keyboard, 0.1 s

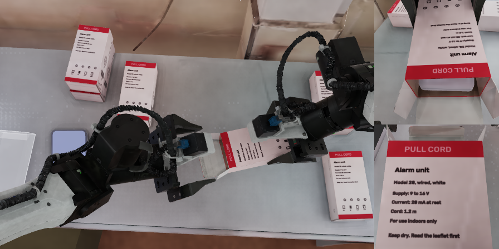R 149 687 198, -62 78 -14, -22 0 98, 65. L 26 684 176, 85 47 23, 22 8 -97, 94. Camera 801, 0 95 32, 100 0 0

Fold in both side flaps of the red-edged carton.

R> x3 L> d3 w1
